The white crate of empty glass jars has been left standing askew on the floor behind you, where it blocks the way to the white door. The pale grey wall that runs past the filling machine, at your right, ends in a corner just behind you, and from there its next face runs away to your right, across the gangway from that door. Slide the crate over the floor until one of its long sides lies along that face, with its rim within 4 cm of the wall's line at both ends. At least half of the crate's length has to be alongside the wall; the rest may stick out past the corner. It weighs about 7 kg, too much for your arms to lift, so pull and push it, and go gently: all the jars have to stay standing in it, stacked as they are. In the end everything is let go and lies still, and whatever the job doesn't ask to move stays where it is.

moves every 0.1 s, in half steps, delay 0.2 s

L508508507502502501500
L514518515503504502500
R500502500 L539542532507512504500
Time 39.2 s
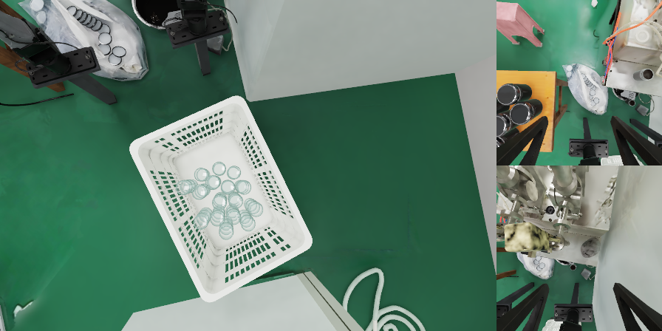C584 R460624446483587547594501533092 L328626397483588545594501534093

R499502497 L562552545515518506500
R499506495498500499500 L589554554523526509500
R498508492496500500500 L599550560529528510500
R498512487496500500500 L614540559533532507500
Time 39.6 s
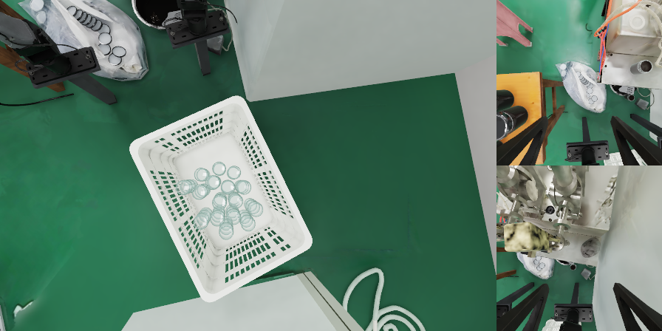C584 R460625446483587547594501533092 L337636401489589544597500524093

R496514484494500499500 L621532554532534505500
R493522475489498498500 L631514546534538501500
R492520470489498498500 L637502538533542498500
R489528459485496498500 L643482525533544496500
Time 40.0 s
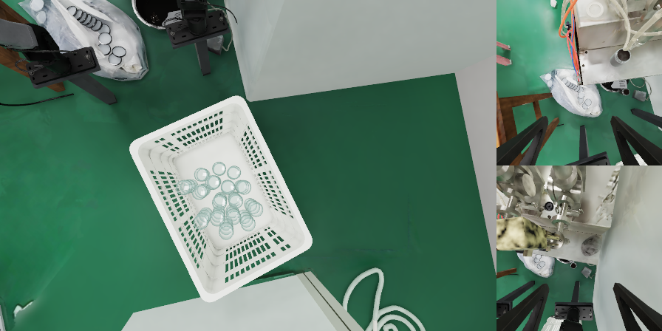C584 R460627445483588544594502533092 L358648407499585552600501499093

R488532449483496497500 L646470515532546493500
R486536436480494495500 L647462497530548492500
R488538428478494494500 L646462483526548492500
R489544420473494491500 L641464464522548490500
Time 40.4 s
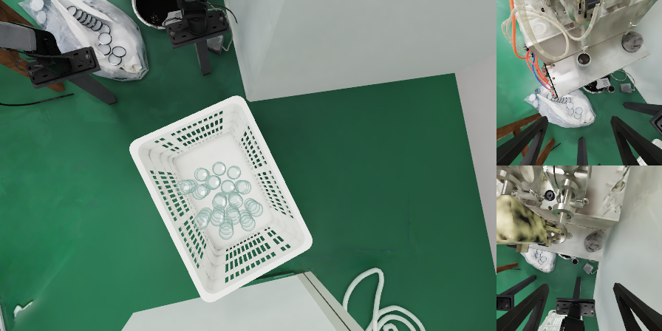C584 R458633441482592536593504536092 L387649409521578559594502465093

R488550412470492492500 L638464450519548488500
R487556402465490489500 L630468435516548488500
R489558396464488486500 L628468424514550487500
R484558389464482482500 L618470411514550487500
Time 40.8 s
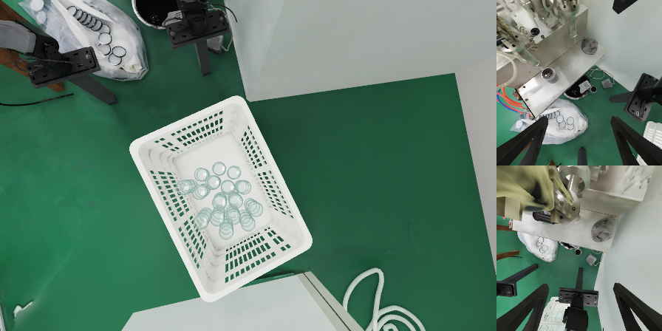C584 R455641432484596523591506541092 L411646400541574553578502437093

R481560385464476479500 L612470403512548486500
R474558385466470475500 L601472390510550487500
R469556390468464472500 L591472384508548486500
R467552393474460469500 L577474376506548485500
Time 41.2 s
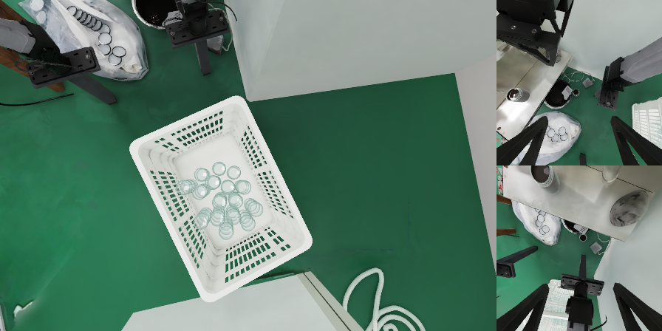C584 R449651420489599507585506552092 L429645385557571541557502418093

R471550395476458465500 L571474370506548485500
R479546397482458464500 L560470364504548486500
R486540401486456464500 L554468360504548486500
R493528401493456468500 L547460359502546485500
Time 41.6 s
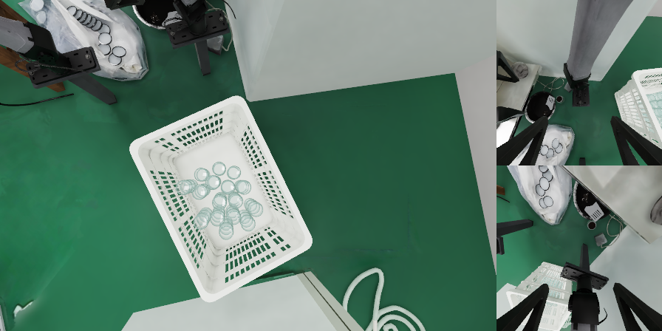C584 R438660402503600493566504575092 L443643359570569519524502403092

R494520402499454474500 L547450359501546482500
R504514401503454479500 L546438360500544479500
R511510402506454482500 L546428360499542478500
R520508405506454485500 L537422357497542477500
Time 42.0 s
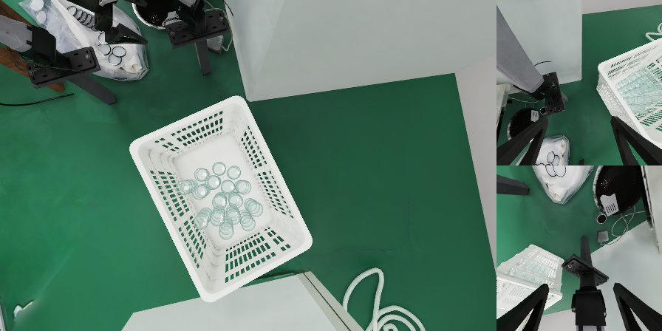C584 R433664388513599493543500590092 L448642337573568500497502400092

R524508407507452488500 L531422354494540478500
R533508415509454489500 L521426360493538480500
R537506420509456492500 L515428363493536480500
R540506435509462492500 L507434379492530482500
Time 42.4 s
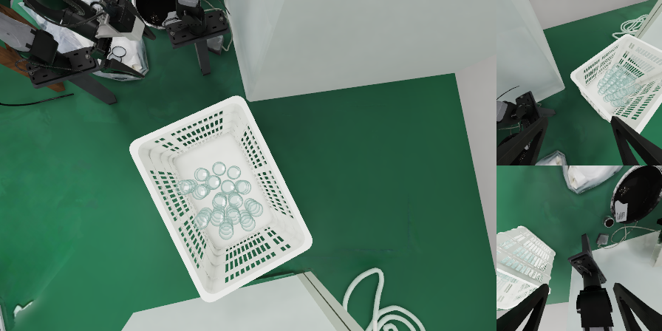C584 R433666369517599501508498600092 L453634309573564477468502405092

R540504447508466493500 L503436391491526483500
R537504468508478493500 L503444423492518486500
R532502481508486493500 L506452446492512486500
R524502498508494493500 L507462472493504489500
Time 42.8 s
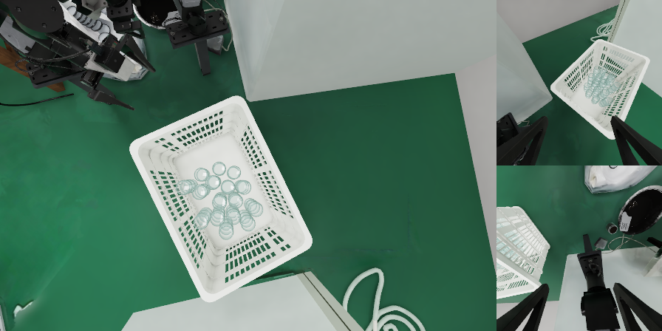C584 R436666358515599505486497599092 L452630293570561464453503412092

R520500505508498493500 L510466483493502489500
R517500510508500493500 L511466488494500490500
R519500511509500492500 L513466489493498489500
R518500513509500492500 L513466489493498489500
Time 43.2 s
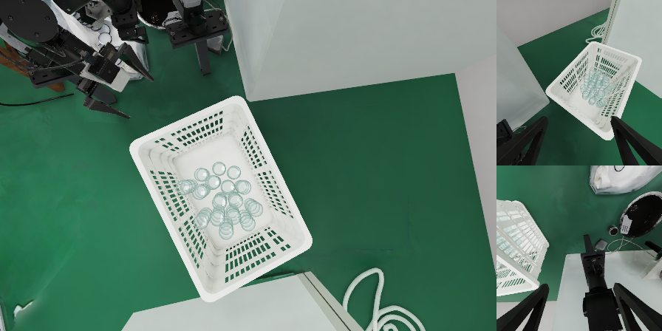C584 R437666355514599506482496598092 L451629289569561461450503414092

R518500513509500492500 L510466490494500490500
R518500513507500492500 L511470493493498492500
R516500512507500492500 L509480496497498494500
R516498509506500494500 L504492498
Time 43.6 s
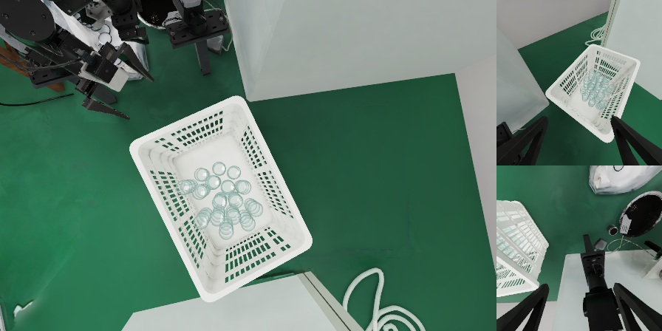C584 R437667355515599507482495598092 L452626288571558460449503414092

R512496507503500495500
R509498505
R503498502
hold
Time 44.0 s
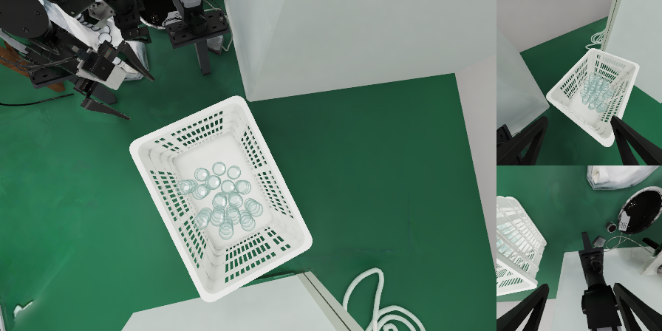C584 R439666356517598510482493598092 L453624287572556460450503413092

hold
hold
hold
R501502491499500502481 L501510498506506501481
R503504483499498502481 L500520496511512502481
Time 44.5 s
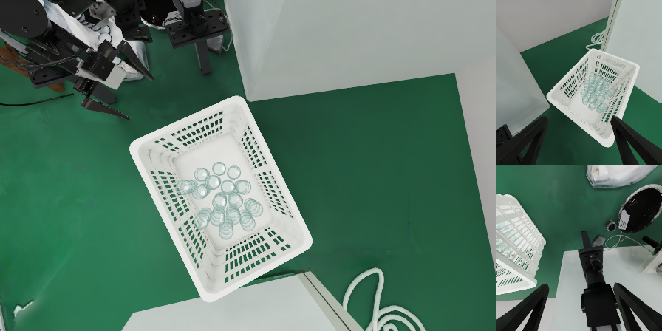C584 R439666357518598510482493598092 L453624287572556460450503413092

R510508462500496504490 L501544491525526505490
R516512445499494506500 L499562486535540507500
R524518426495494509500 L495584481546556508500
R526524416491498511500 L487598483554568511500
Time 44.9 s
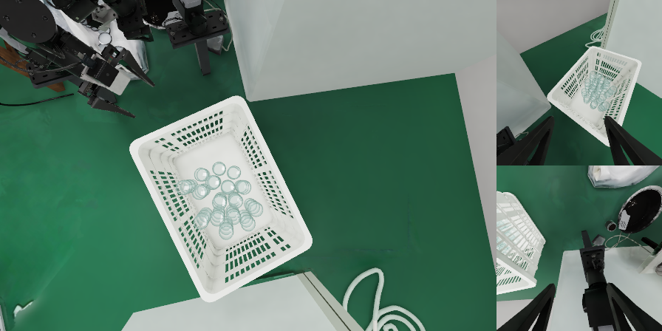C584 R442667353517598513477491597074 L455628285570559460444509417074

R534528406489500512500 L478604487556576512500
R538530402484502512500 L469604489555582513500
R525522425484506507500 L468576495540562511500
R511514449485510505500 L468548503523542511500
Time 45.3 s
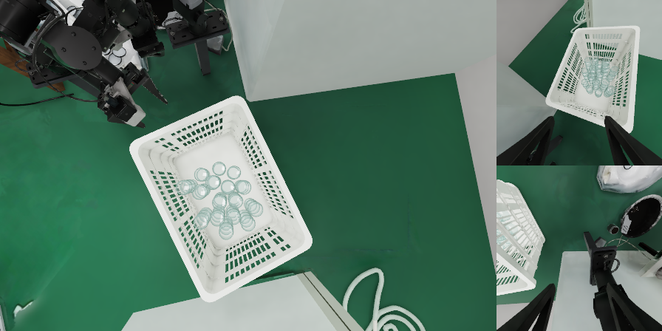C584 R448670343511598515469489595074 L456641282555572457422526443074

R498508467487512502500 L471524506511524509500
R497506473488510500500 L474514508506516510500
R498504476488506500500 L476514509506510510500
R500504477489504498500 L476514509503508511500
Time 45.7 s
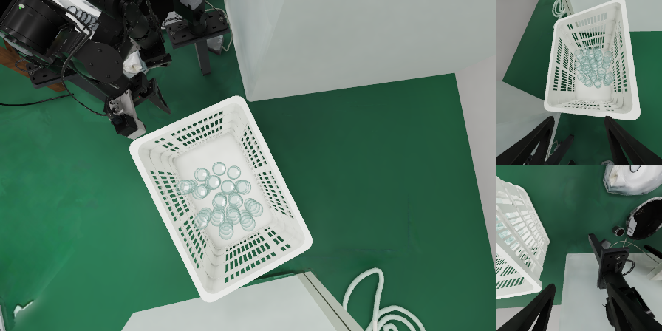C584 R449671339509599513472490595074 L456645281549576457415530456074

R499504481491502499500 L480516507503506511500
R500504488494502499500 L485512505502504508500
R500502493 L489508503
L495504501
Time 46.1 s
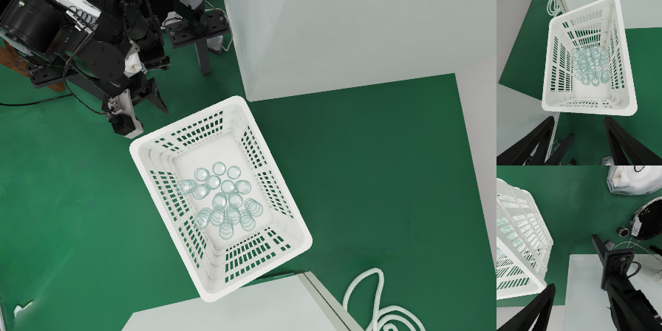C584 R449672337510599509474494596074 L454646282545578456413528460074

hold
hold
hold
hold
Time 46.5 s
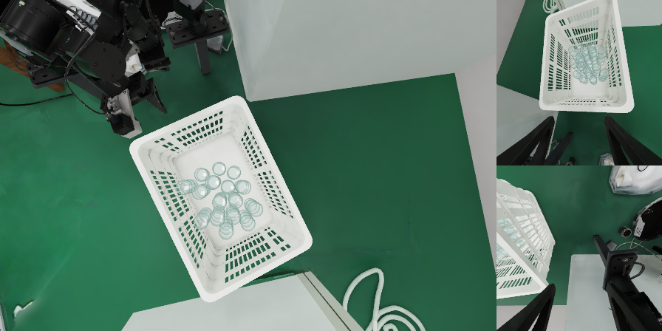C584 R449672336510599508474495596074 L453647282543579456412526461074

R509502496499498502500 L500506493503506499500
R519504490496496502500 L499512486506514501500
R541512477492494507500 L492530470515534502500
R559516467486492508500 L488544454523552504500
R576518452477492508500 L476566449529570505500
R582516439470494508500 L466578448531582506500
R588514428466496503500 L452596467532588512500
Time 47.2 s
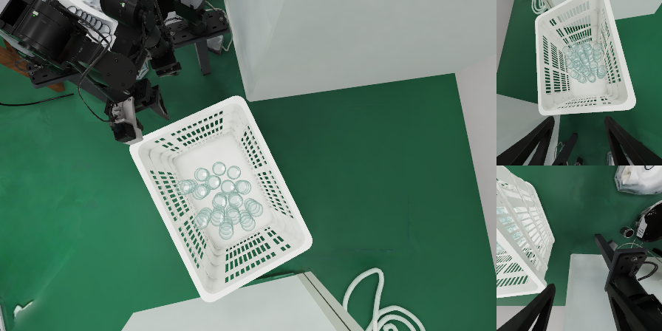C584 R458676333508599507467496594074 L453652277534583456406528481074

R589512422464500498500 L447608483532592516500
R592510421466502494500 L438612499528594519500
R595512423468502491500 L434610510525596521500
R598516430472502488500 L429598519516594523500
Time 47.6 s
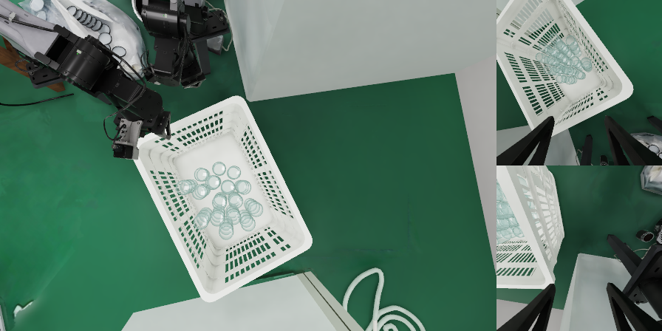C584 R473680324508600495460507592074 L449667273511591460406522525074

R600524435478502487500 L432588525509592524500
R592524445483502486500 L437570528503582523500
R586522448485502487500 L444556532500572521500
R565514459486502488500 L454538531498554520500
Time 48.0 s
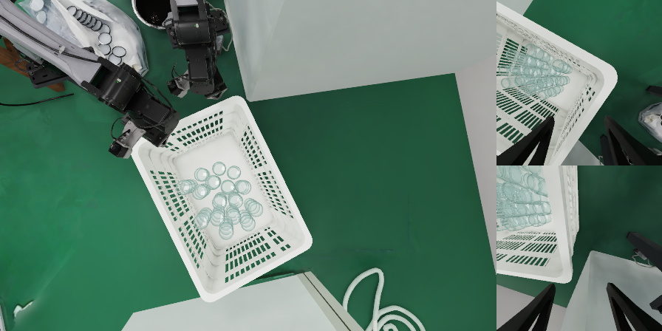C584 R487683317512598487458517589074 L443681274489594467421512560074

R550508469489502491500 L459528527499542518500
R530502476491504492500 L463518520502526517500
R517498482493502496500 L467512513503516515500
R510498487495502497500 L471508511503508515500
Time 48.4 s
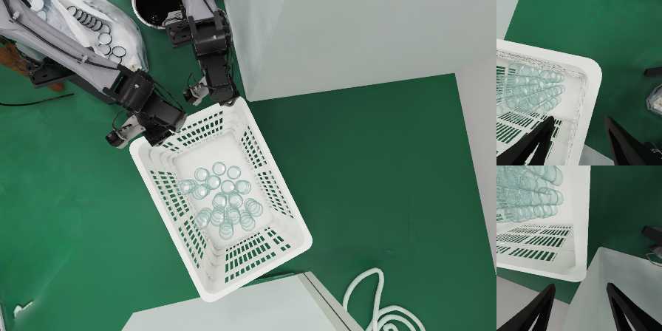C584 R496686313516597484459521589074 L440686277478593470439511578074

R508498491 L471508511504504516500
R508498491 L472508512504502516500
R508498491 L472508512504502516500
R508498493 L476508509505500515500
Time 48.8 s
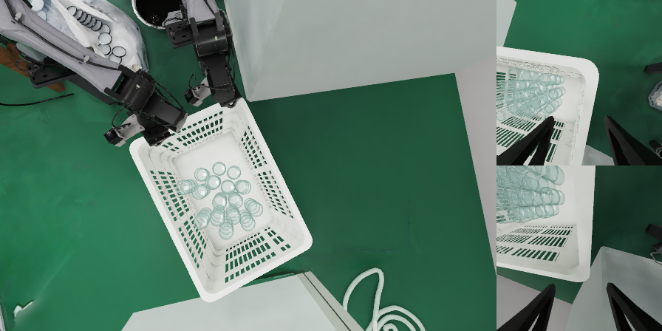C584 R497687312517597483461522589074 L439686277476593470442511581074

R505498496 L482504508504500509500
R504498498 L488500505503500506500
L495498501
hold
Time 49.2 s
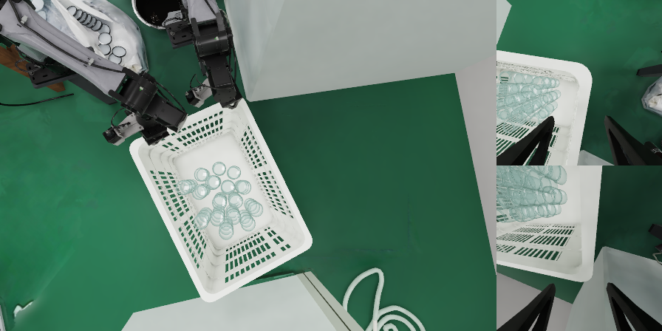C584 R498687311518597482460524589074 L436688279471592472442506581074

hold
hold
hold
R498500499
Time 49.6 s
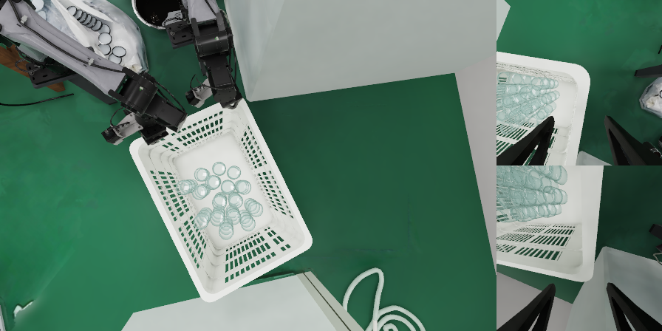C584 R498687311518597482460524589074 L436687279470591473442505581074

R497500501 L501502498
R497514498500498500500 L499516495499502497500
R494528494 L497530489498504496500
R489552491 L495554485498506496500
R486570488 L493578480496506495500
R485572482 L494586474494508494500
R487568474494496499500 L498584471493508492500
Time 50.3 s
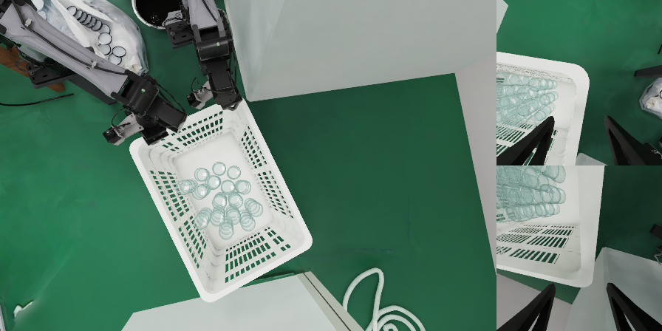C584 R498693312518597484460522589074 L434692279468591474443504582074

R490550473491496499500 L506566473493506489500
R492538474491496499500 L509552477493506489500
R493520480491496499500 L510532483493504489500
R492510486494498499500 L508522486493502492500
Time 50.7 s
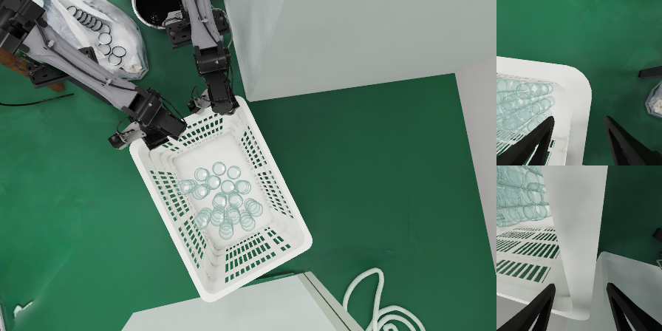C584 R497703310518597484459522589074 L433703277467591474445504584074

R492504493 L504514489495502493500
R492504498 L502512489497502494500
R492504502 L501512491496502495500
R492504502 L500512493
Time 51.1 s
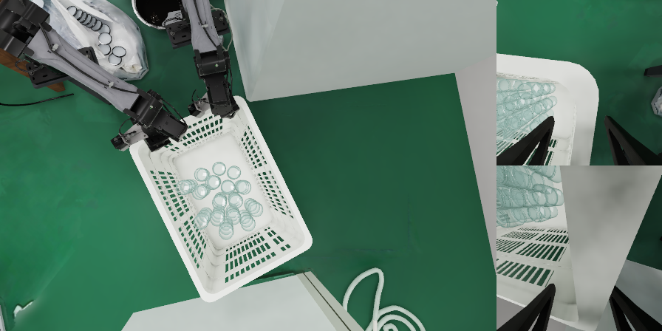C584 R497704308519597482459525588074 L434704276469591473445506584074

R492504502 L501510494
R495502501 L503504495
L503502495
hold
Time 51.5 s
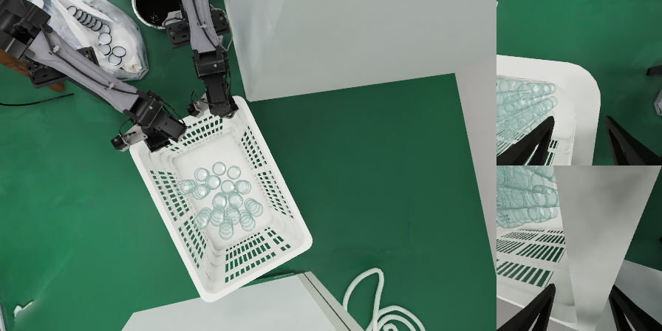C584 R496704308519597482459525588074 L434705275470591472446508584074

hold
hold
hold
R500502500500500500460 L499498502502500501460
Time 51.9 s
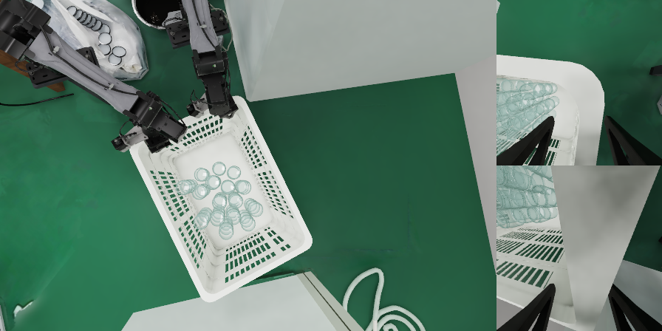C584 R496704308519597482458525588074 L434705274471591472446509584074

R500498500500500500460 L499496502502500501460
R500498500500500500460 L499496502502500501460
R500498500500500500466 L499496502502500501465
R500498500500500500476 L499496502502500501475
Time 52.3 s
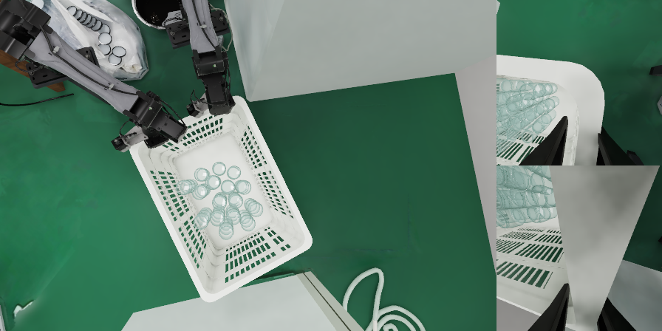C584 R496704308519597482458524588024 L434705274471591472446509584025

R500498500500500500493 L500496500502496501494
R500498500500500500493 L500496500502492504495
R500498500500498500493 L500496500502492504495
R501488514501486503493 L507488495502492501495
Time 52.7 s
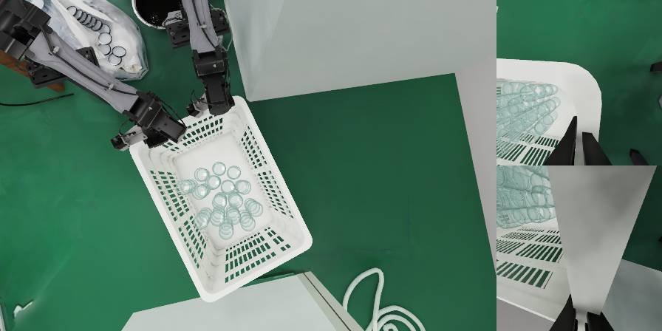C584 R496704308519597482459524588008 L434705275471592472450510586006

R501486531501474503493 L515486490501492498495
R498482543500462504493 L522486485500492493495
R496480558500450504493 L529486482499492490495
R492480569500442507493 L535486479499484490495
R492480578500434507493 L542484476499478490496
R492480578502432508493 L547486474500472488496
R491478580503432506493 L550484474498468487496
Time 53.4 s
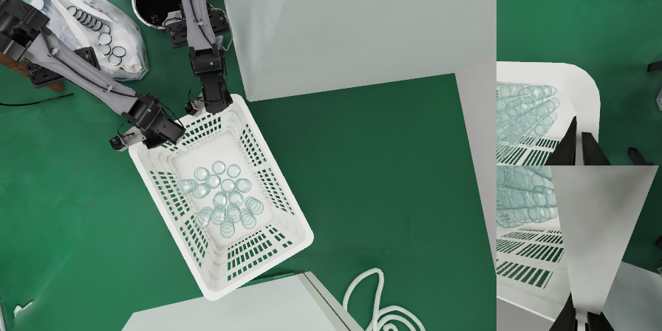C584 R493704310519596482454525585008 L433705275470592475451507587005

R489480575504436509492 L549484471498466487496
R488478572504438509492 L548486473495466488496
R489476567503442511492 L547486474494466490496
R485476565505442512492 L547484474493466489496
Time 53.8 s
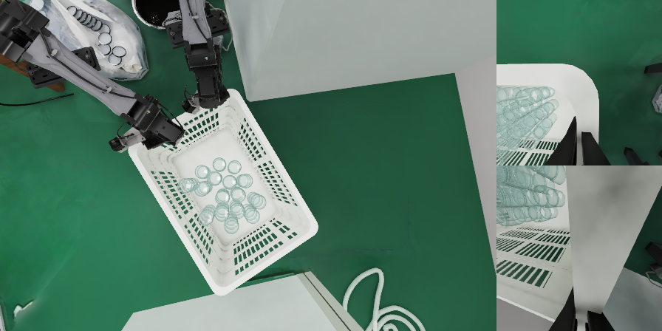C584 R490704314519597483447525581009 L432706275470592476448505585005

R481480565504444514492 L546484473493466489496
R478478566504444516492 L544484472492466491496
R476478565504446516492 L544484472490466490496
R472478569504440521492 L542484471490464490496
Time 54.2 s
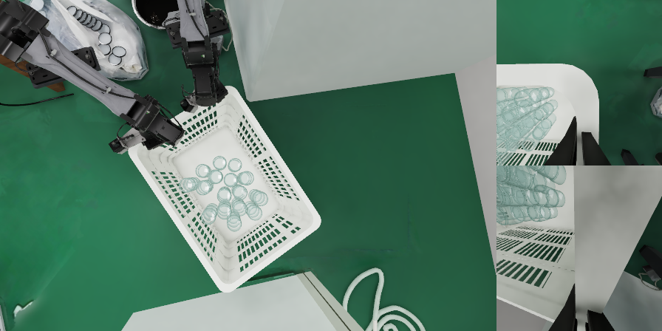C584 R489704315519597484444524579008 L432706274470592475445504583005

R467476569502436520493 L540484470489462491496
R466476566504440521492 L542484471489462491496
R463472568502434524493 L541484473488464493496
R459470566501434526493 L539484472488462493496
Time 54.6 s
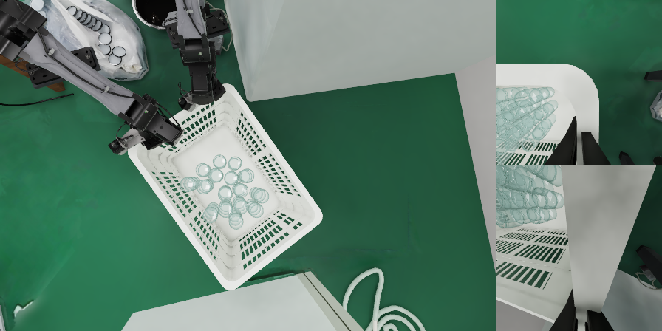C584 R487704317519597484443524579008 L431706274470592473442505582005

R462472566501436526493 L541482473490462494496
R457472565501434531493 L539482472489460496496
R449464568498426536493 L539482472486460496496
R447464567498426536494 L539480469485458498496
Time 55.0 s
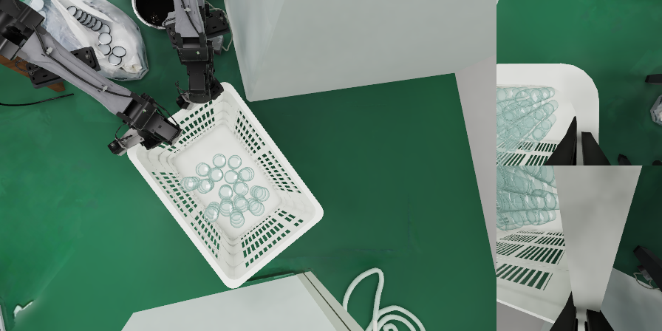C584 R485704318518597485443523579007 L430706274471591472440505580005

R443460566499426538494 L539480469484458500496
R443462566499426538494 L537480468483456502496
R448464562501432538493 L541480469482458499496
R442460564498426543494 L540478468481456501496
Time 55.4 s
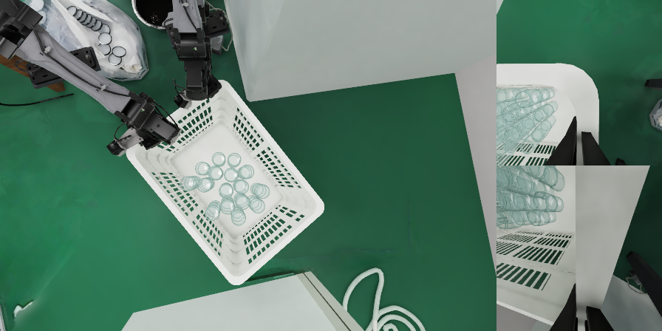C584 R482704319515598484438522575007 L429706273470591470437505578005

R442460561498426543494 L537478468483456502496
R437452561497424545494 L539478469483458502496
R437458561497426542494 L537478468484456504496
R431442564492416546495 L537478468484456504496
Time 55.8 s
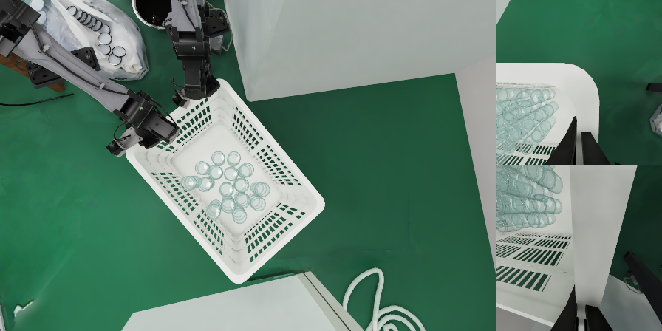C584 R480704320512598485439519576006 L429706273471590467434506575005

R433446563494418545495 L535478467484454504496
R429432563492414549495 L536478470485454503496
R433438560492420546495 L536478470485452505496
R432430558492416546495 L538478471486454504496
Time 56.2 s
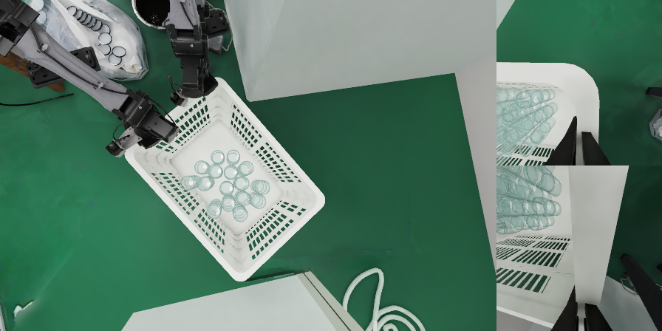C584 R477703322508598483435518574005 L427706272470588464431506572005

R435434557490418545495 L536478470488454505496
R426420559487412546496 L536478470488452505496
R432428558488418544496 L535478472490452506496
R500500500500500500496 L500500500500500500496
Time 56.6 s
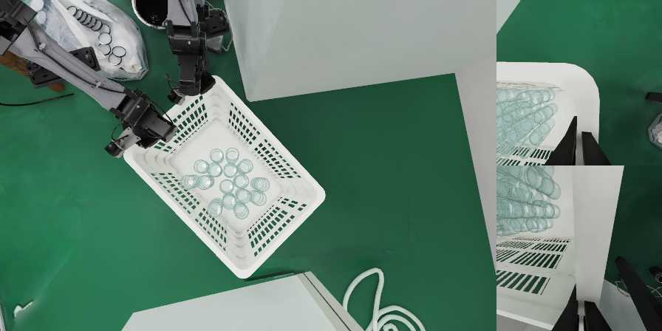C584 R475703323506598483432517572005 L426706272470588462429506570005

R500500500500500500496
R504492498 L507500500
R505492499 L509500501
R504494500 L509500501502492501497
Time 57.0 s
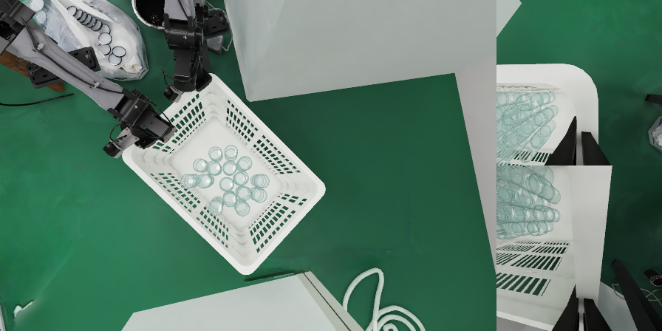C584 R472702324504598481431516571005 L425706271470587462429507570005

R504494498 L511500502502492501497
R504494498500498500540 L509500501500494500540
R504494498500498500540 L510500499500494500540
R507500500502498501537 L507498500497496498538
R510506503503498502512 L507496500492500498513
